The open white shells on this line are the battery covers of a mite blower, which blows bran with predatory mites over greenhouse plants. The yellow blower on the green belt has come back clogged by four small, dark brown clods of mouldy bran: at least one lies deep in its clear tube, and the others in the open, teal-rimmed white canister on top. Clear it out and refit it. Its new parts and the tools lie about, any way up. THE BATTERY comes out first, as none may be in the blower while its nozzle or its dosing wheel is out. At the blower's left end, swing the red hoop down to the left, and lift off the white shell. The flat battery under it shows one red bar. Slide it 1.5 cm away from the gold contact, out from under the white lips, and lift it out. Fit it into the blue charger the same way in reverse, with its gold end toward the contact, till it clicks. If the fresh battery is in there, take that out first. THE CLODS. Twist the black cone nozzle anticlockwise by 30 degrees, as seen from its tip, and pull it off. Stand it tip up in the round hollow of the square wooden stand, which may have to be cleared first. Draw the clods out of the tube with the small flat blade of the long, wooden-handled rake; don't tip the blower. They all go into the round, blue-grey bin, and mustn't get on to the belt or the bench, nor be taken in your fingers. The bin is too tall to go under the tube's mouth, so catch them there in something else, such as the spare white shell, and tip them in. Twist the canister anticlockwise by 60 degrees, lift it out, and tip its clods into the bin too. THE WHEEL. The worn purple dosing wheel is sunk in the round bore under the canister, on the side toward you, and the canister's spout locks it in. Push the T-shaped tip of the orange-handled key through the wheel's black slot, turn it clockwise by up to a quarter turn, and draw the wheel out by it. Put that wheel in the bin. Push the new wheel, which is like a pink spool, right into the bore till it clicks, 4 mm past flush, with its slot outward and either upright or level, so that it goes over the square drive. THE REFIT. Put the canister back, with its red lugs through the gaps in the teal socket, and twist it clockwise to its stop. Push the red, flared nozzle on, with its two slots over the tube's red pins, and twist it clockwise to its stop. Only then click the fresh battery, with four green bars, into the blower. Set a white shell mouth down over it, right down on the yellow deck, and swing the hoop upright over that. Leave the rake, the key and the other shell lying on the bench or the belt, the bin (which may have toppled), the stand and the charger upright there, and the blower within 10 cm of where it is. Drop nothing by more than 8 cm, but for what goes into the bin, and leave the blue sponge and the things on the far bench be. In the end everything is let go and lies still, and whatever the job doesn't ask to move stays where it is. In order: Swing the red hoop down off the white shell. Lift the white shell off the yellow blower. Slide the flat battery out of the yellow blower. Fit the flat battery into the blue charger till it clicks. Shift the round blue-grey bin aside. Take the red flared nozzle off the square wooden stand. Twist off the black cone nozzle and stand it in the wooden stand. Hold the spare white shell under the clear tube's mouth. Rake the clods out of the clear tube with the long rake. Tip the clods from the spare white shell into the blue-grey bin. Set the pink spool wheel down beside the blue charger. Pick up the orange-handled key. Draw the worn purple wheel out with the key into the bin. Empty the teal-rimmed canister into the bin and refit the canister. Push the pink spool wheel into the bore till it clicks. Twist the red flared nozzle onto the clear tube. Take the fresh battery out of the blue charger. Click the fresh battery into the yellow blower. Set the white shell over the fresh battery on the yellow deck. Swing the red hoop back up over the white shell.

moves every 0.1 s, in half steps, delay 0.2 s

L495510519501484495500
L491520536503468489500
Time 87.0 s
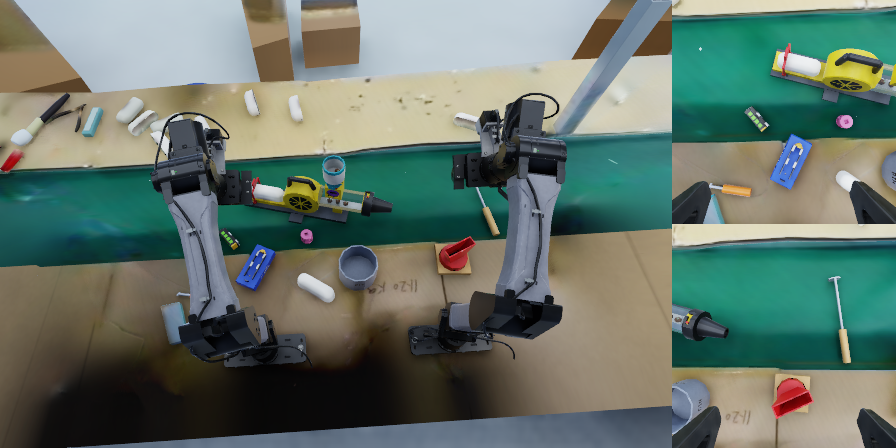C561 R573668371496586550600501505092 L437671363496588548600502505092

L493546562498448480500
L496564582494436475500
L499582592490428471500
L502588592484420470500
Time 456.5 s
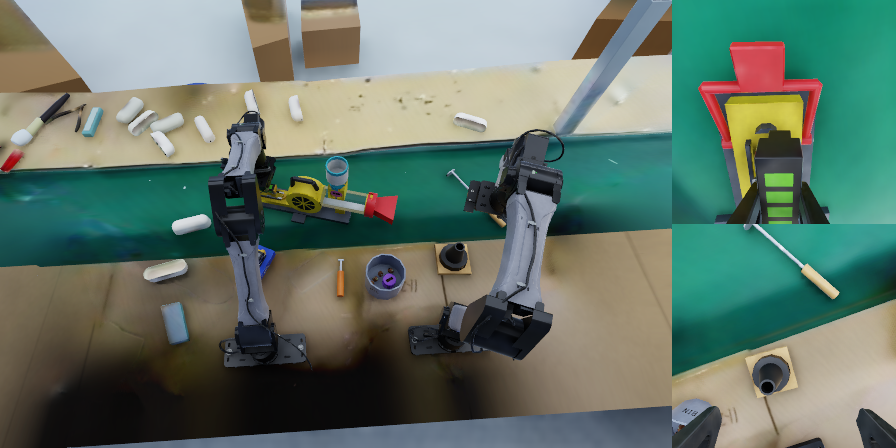C561 R586688361511593535596500471092 L442738411499600507523493597023

L503518482488498503490
L502518485489498502490
L502516485489500502490
L502516485491500501490
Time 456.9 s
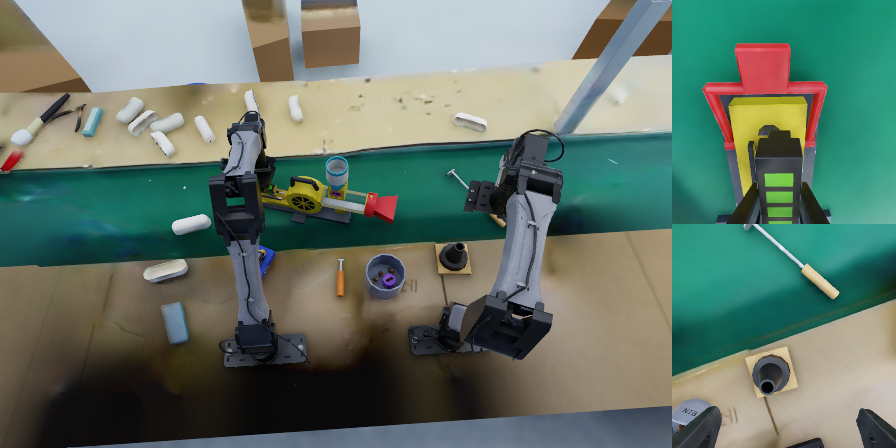C561 R586688361511593535596500471092 L442738411499600506523495597023

L502516485491500501490
L502516485493500500490
L502516485493502500490
L501514483499502498490
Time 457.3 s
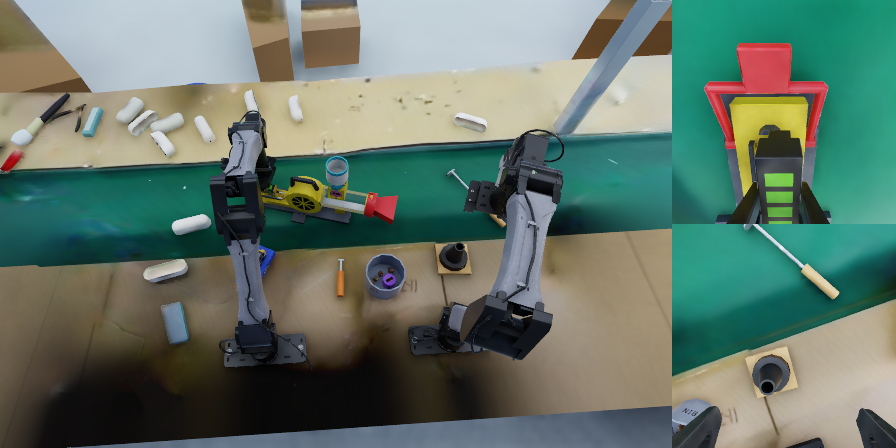C561 R586688361511593535596500471092 L442738411498600505522496597023

L500510481507502496490
L502506480513502494490
L501504483516502492490
L500504493515502493490
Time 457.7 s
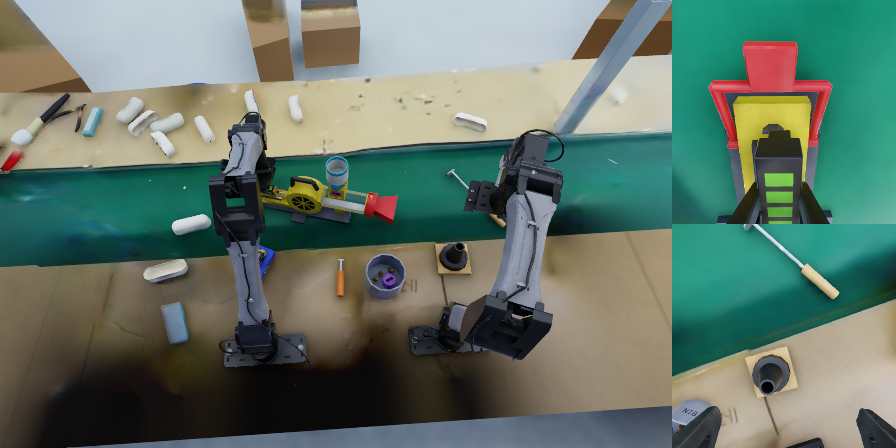C561 R586688361511593535596500471092 L442738410498600507522494597023

L501504490508502493490
L504504488503504493490
L502506485502504492490
L502506485500504493490
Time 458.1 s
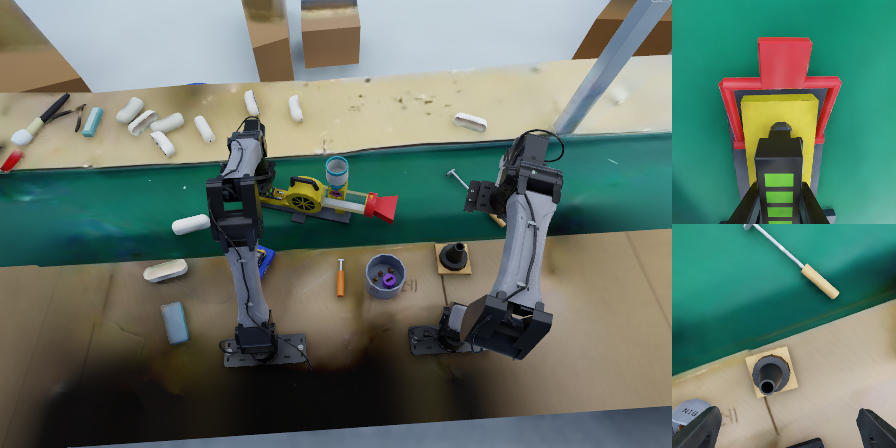C561 R586688361511593535596500471092 L442738409497599513522488597023

L501508483498502492490
L503508486494502494490
L504508488488502496490
L504510491484502496490
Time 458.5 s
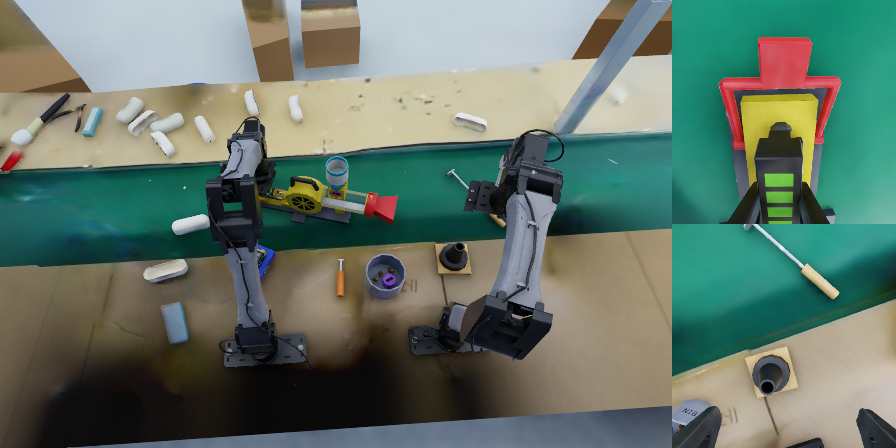C561 R586688361511593535596500471092 L442738409497599514522487597023

L502510492482502497490
L501510495482502497490
L502512496483502499490
L502512499487502498490
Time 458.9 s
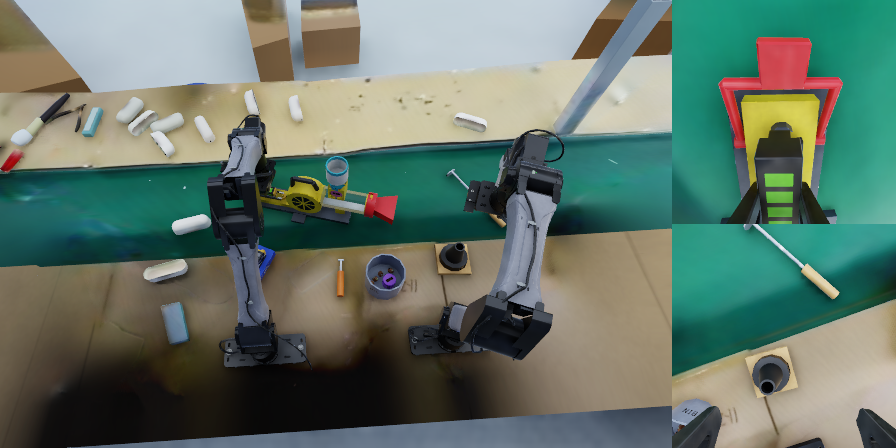C561 R586688361511593535596500471092 L442738409497600508522493597023

L502514499492502498490
L502514499
L503514501
L503514501
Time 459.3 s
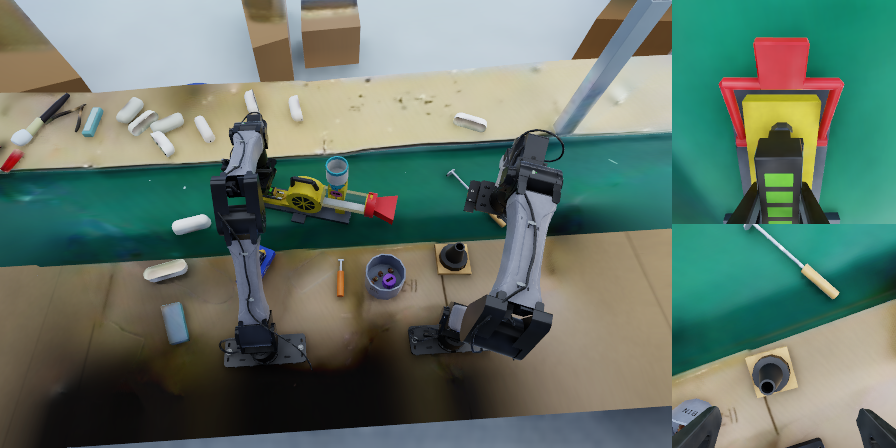C561 R586688361511593535596500471092 L442738409497600502522499597023

L503514501
L502514499
L503514501
L503514501
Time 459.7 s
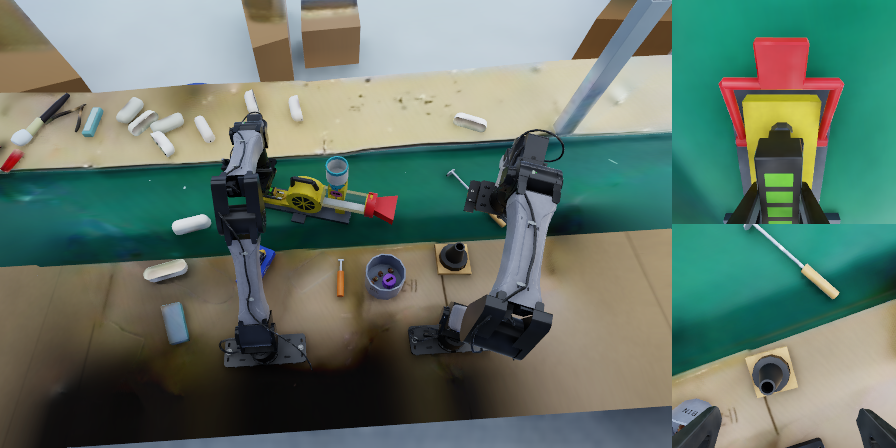C561 R586688361511593535596500471092 L442738409496600501522499597023

L502514499
L504500507506502494490
L508488514514502492490
L511474507520502490490
L513462502523502488490
L513462502522502489490
L511464503515502491490
L510468505513502490490
L509472507513502490490
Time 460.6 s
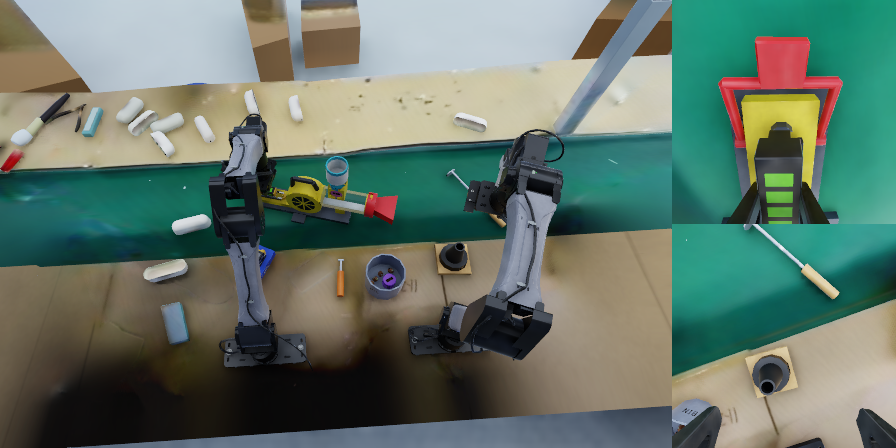C561 R586688361511593535596500471092 L442738409496600507522494597023

L510476505513502490490
L511480503511502491490
L511480503510502489490
L509480504510502489490
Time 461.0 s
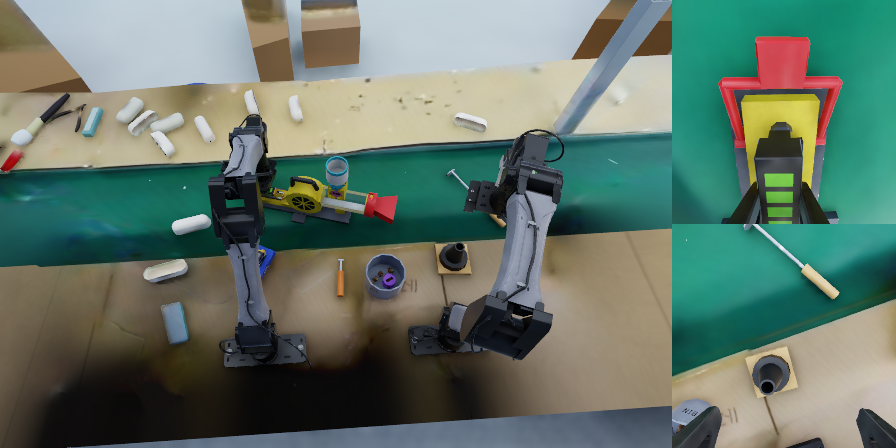C561 R586688361511593535596500471092 L442738409496600508522493597023

L511480503510502489490
L511480503510502489490
L511480503508502490490
L511480503508502490490
L511480503508502490490
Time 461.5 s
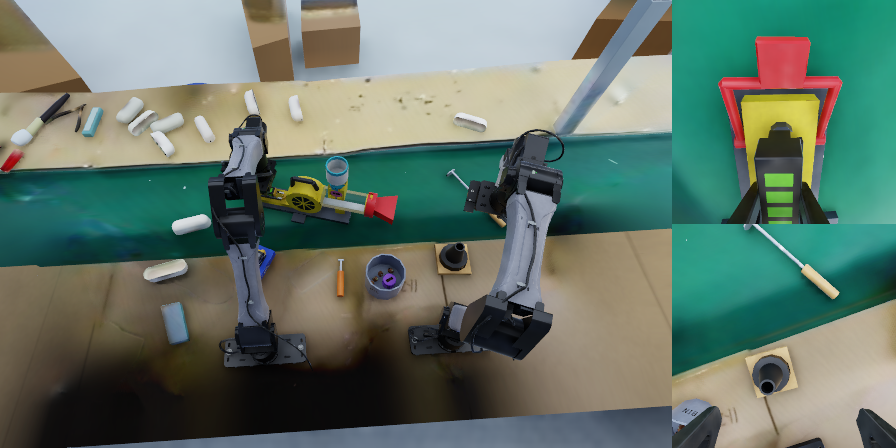C561 R586688361511593535596500471092 L442738409496600508522493597023

L511482503507502491490
L503478505507502496490
L503476505505502497490
L503476505505502497490
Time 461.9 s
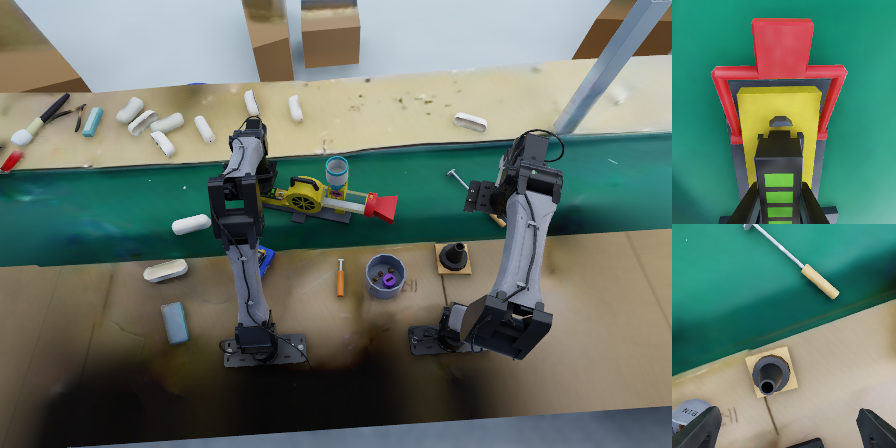C561 R586688361511593535596500471092 L444739409499600509522491597023

L503480505
L503486505
L496494509
L492500510503500505490
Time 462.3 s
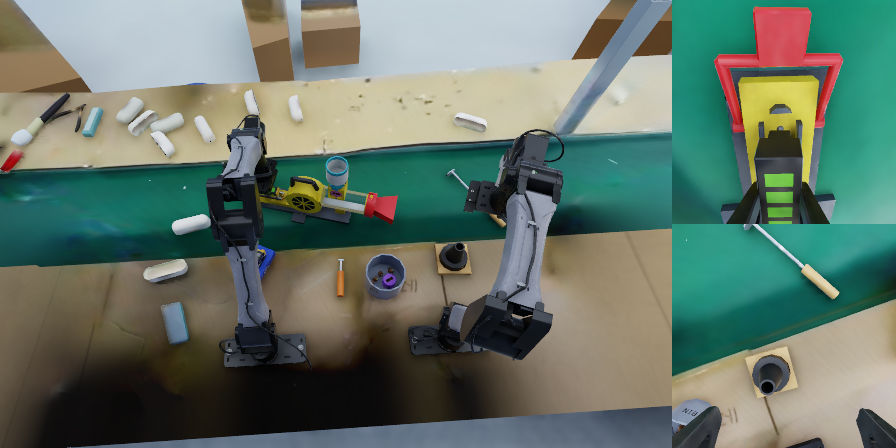C561 R586688361511593535596500471092 L445737408503599510523489597023

L492500510503500505490
L492500510503500505490
L493500509
L493500509
L493500509
L493500509
L495500508
L496500509
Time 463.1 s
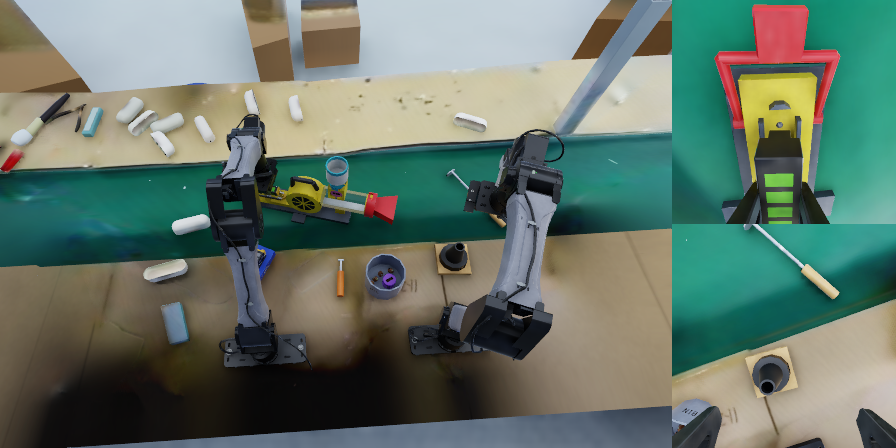C561 R586688361511593535596500471092 L445736408503599510523489597023

L498500508
L500500507
L500502504
L499504503
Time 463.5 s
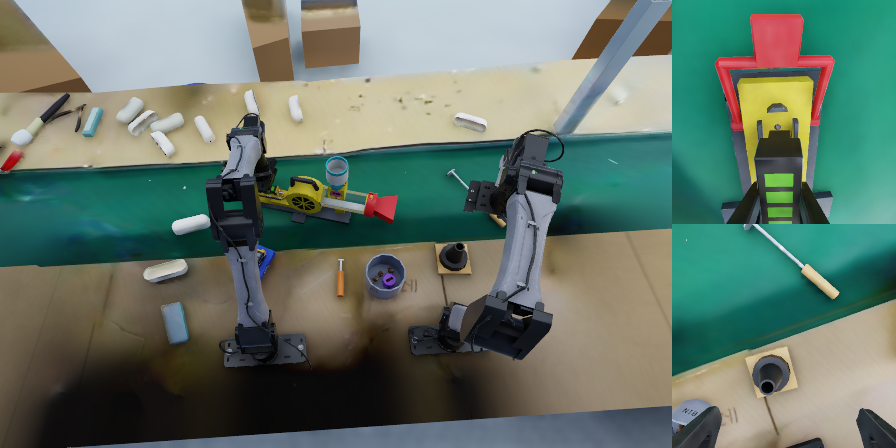C561 R586688361511593535596500471092 L444736409502599511523489597023

L500504500
L498508504
L496510505501500502490
L498510504
L497510502
L499512498
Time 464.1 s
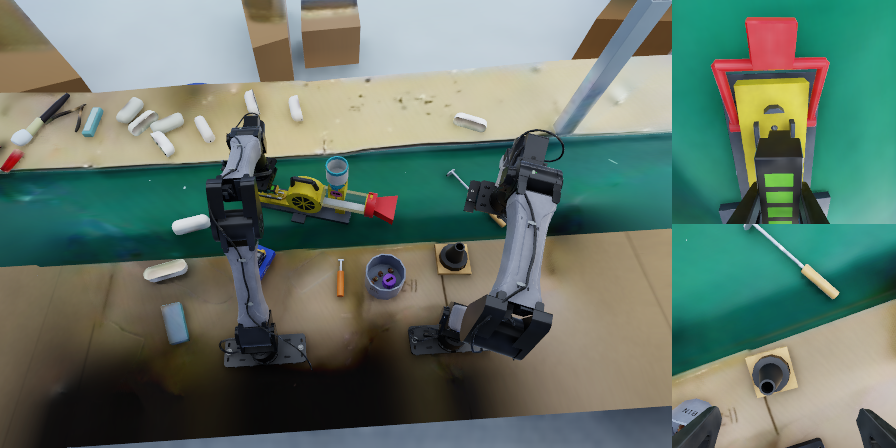C561 R586688361511593535596500471092 L444736409501599512523488596023

L498512497
L500512496
L500512496
L499512494
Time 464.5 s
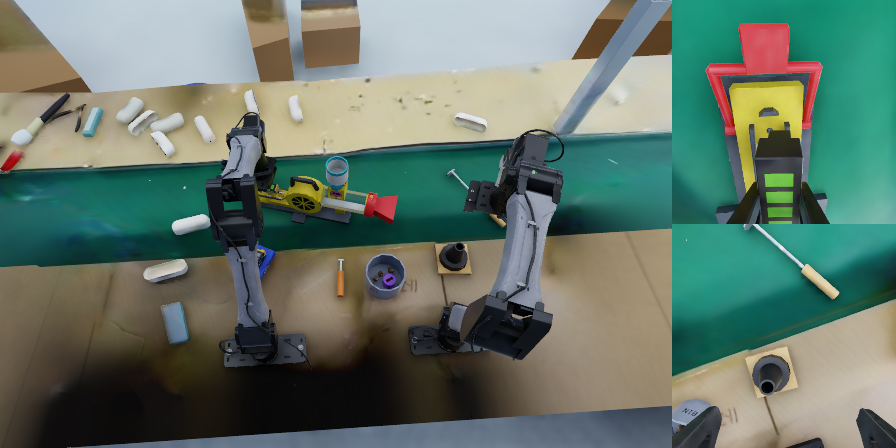C561 R586688361511593535596500471092 L444735410501599513523487596023

L499512494
L499512494
L500512493
L500510493
L499510494
L500508496
L501506497
L501506497
L499504498
hold
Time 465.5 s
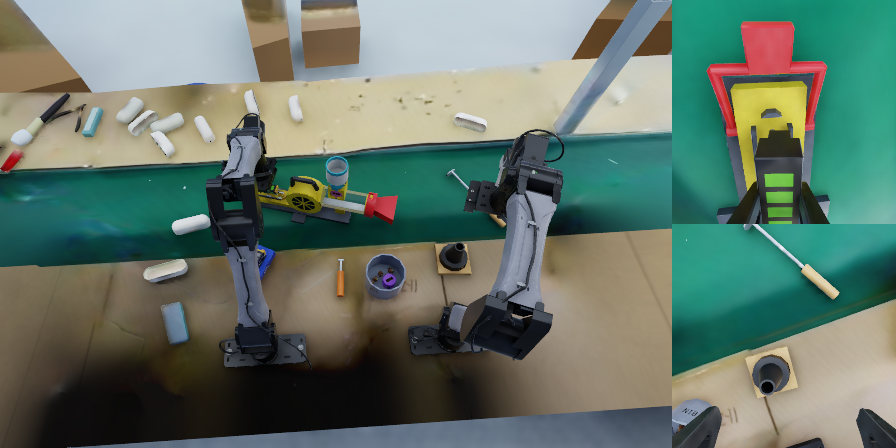C561 R586688361511593535596500471092 L444736410501599513524487596023

hold
hold
hold
hold
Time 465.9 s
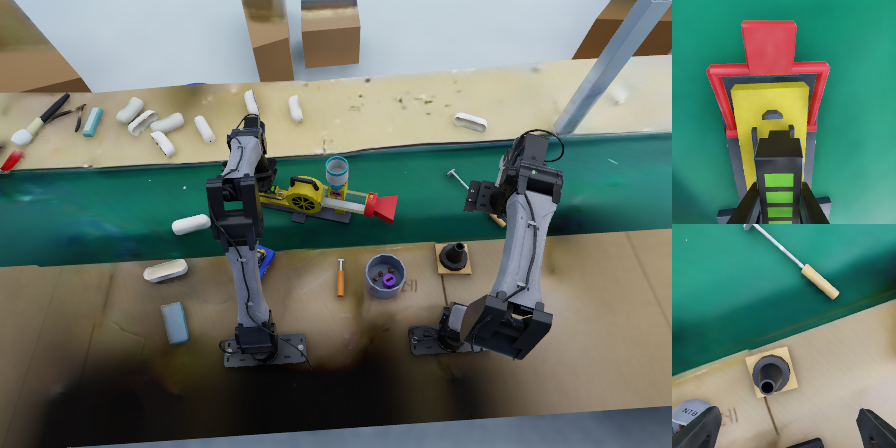C561 R586688361511593535596500471092 L444737410501599512524488596023

L498504501
L498508501
L498510501
L498512501
L498510501
L498510501
L498508497
L496508493
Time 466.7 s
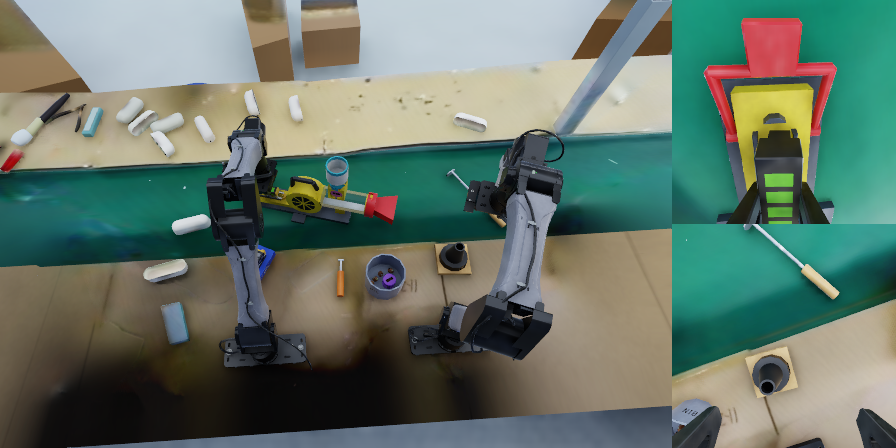C561 R586688361511593535596500471092 L444738409501599512524489597023

L496510489
L500500500
hold
hold
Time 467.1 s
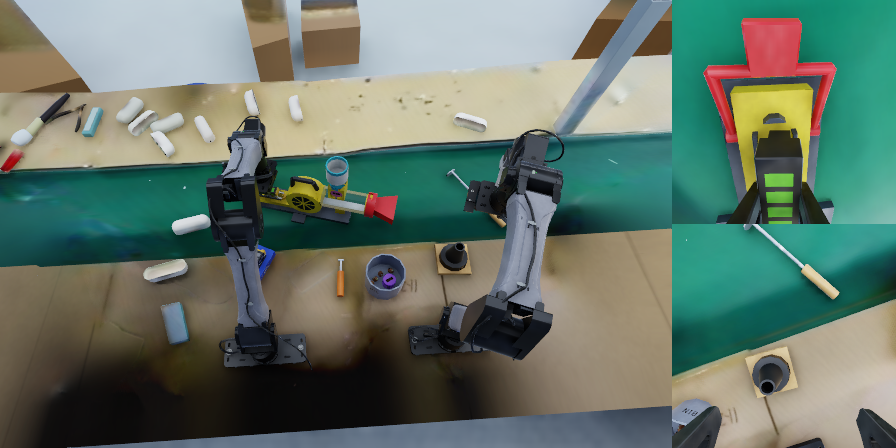C561 R586688361511593535596500471092 L444738409501599513524487596023

hold
L497500499
L494500494
L495500491
L494502490
L494504487
L493504485
L493506481
L493506481
L493508485493498500490
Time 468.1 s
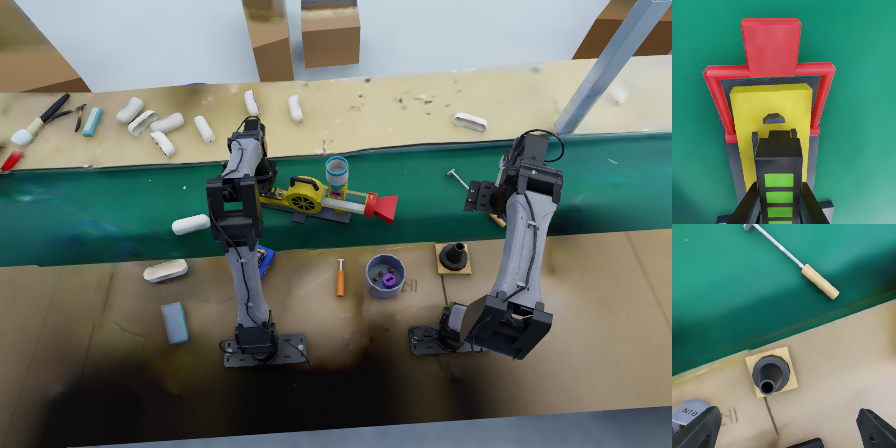C561 R586688361511593535596500471092 L444738409501599513524487596023

L494508490487498501490
L495508491483498503490
L496508493481498504490
L497510490480498505490
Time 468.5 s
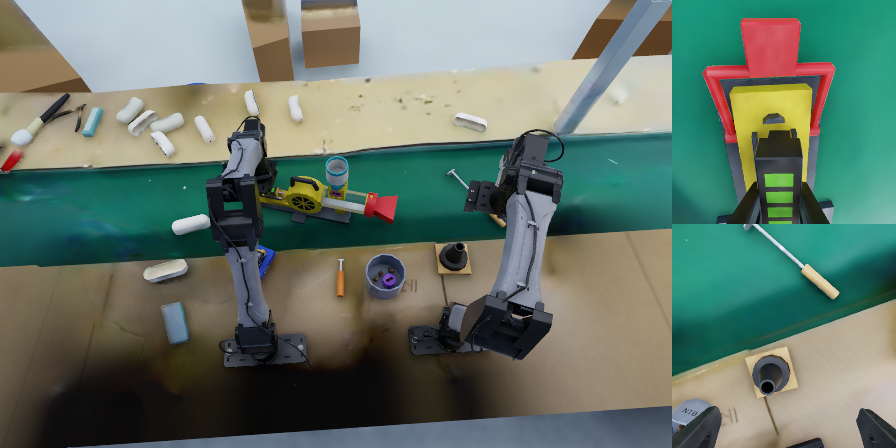C561 R586688361511593535596500471092 L444738410501599512524488596023

L499510491480498505490
L501512490483498503490
L500516488486498504490
L501516486490498503490
